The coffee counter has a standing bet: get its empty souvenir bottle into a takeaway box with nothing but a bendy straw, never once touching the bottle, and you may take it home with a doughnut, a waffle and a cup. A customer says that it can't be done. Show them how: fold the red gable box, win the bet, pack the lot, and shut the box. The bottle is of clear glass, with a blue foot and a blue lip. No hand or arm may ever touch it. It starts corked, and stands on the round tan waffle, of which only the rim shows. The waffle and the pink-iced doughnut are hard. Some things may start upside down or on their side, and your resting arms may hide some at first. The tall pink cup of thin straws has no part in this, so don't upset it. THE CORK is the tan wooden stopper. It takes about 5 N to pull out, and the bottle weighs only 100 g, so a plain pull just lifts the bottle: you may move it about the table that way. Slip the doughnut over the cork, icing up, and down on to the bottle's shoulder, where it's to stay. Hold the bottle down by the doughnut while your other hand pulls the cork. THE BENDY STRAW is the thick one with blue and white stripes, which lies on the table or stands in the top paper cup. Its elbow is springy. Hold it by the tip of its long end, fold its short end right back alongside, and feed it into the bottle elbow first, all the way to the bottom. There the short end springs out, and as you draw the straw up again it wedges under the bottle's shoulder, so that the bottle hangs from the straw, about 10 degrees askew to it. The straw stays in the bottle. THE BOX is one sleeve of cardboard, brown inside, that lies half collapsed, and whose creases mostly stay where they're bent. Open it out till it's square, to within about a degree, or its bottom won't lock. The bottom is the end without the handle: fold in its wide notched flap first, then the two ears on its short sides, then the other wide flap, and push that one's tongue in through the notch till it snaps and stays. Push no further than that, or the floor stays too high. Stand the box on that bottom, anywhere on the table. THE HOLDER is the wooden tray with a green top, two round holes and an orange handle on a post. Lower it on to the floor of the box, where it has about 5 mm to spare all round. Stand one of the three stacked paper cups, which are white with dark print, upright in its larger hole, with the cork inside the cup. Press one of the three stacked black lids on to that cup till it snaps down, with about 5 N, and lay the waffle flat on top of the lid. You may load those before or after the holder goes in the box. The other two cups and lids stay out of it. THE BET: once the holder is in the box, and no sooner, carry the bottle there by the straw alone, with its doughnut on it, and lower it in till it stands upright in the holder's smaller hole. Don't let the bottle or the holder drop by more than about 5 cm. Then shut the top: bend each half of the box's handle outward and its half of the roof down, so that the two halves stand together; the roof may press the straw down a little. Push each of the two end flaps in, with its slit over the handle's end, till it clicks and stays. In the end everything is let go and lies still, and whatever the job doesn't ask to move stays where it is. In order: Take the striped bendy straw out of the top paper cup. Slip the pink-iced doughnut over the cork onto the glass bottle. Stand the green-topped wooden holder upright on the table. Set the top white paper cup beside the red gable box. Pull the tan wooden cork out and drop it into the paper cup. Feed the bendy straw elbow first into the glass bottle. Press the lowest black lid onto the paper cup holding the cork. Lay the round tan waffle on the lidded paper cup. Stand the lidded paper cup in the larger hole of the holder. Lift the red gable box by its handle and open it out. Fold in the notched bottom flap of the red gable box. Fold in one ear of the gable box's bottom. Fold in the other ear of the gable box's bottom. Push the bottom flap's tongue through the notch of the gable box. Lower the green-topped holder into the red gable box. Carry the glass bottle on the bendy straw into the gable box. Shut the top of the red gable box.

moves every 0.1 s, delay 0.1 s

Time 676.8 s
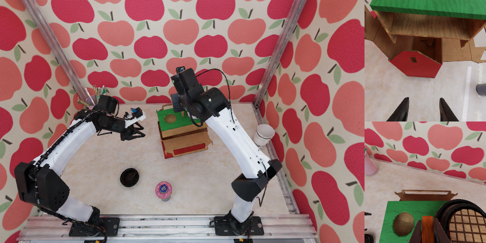C550 R495617379484560578598499521014 L450660373572565524530502405037

R498488507506503503490 L505487496500502496500
R500483505507503504490 L505487496500502496500
R501478504508503505490 L505487496501502496500
R502476504508503505490 L505489496501502496500
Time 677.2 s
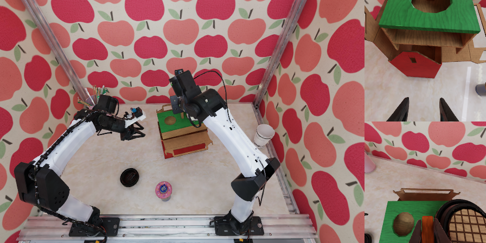C550 R494621380485562577598498521014 L451659373573564524530502405037

R502477503508503505490 L504492497500502497500
R502477503508503505490 L503493497
R502477503508503505490 L502494498
R502477503508503505490 L502495498
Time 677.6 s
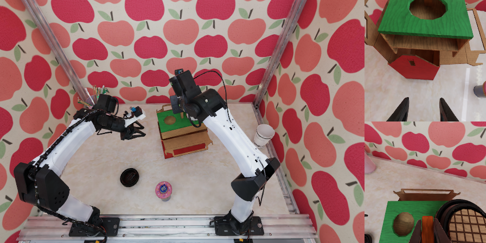C550 R494620380484562577598498521014 L451658372574563523529501404037

R502477503508503504490 L502496498
R502477503508503504490 L502496498
R502479502507502504490 L502496498
R502480502507502504490 L501496498
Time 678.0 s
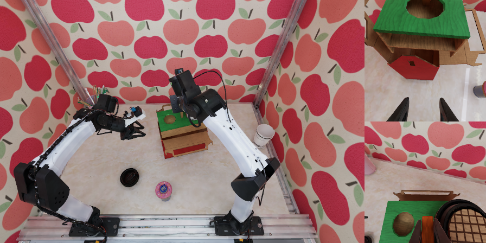C550 R494620381485561578598498520014 L451658372574563523529501404037

R502480502507502504490 L501496498
R503481501506502504490 L501496499
R503482501506502503490 L501496499
R503482500506502503490 L501496499
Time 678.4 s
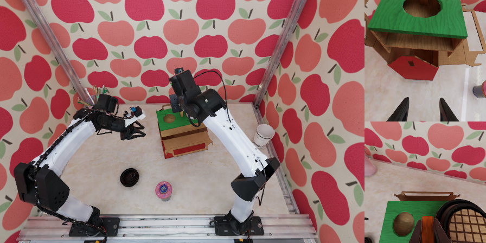C550 R493619381485560579598499520014 L452657372575563523529500404037

R503482500506502503490 L501496499
R503482500506502503490 L501496499
R503482500505502503490 L501496499
R503482500505501503490 L501496499
R503482501505501503490 L501496499
R503482500506501503490 L501497499
R503482500505501503490 L501498499
R503482500505502503490
R503482500505502504490
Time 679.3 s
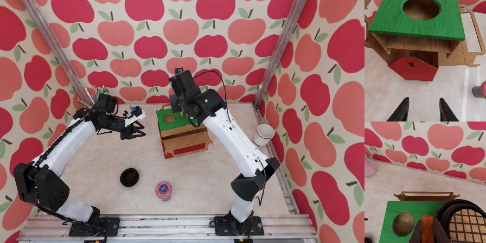C550 R493619381485560579598499520014 L452657372575562523528500404037

R503482500505501503490
R503482500505501503490
R506484503508501505490
R508486506511501507490
R509489506512501507490
R508484505513501508490
R505478505514500509490
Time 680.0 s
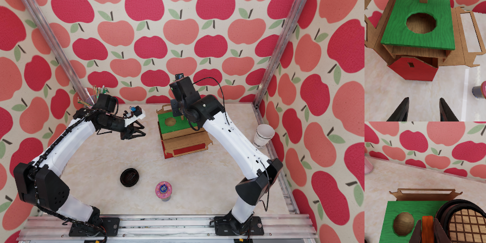C550 R494626382486560579598498519014 L452657372575562523528500404037

R503479505513500509490
R502483505511500507490
R502486505509500507490
R501489505507499506490
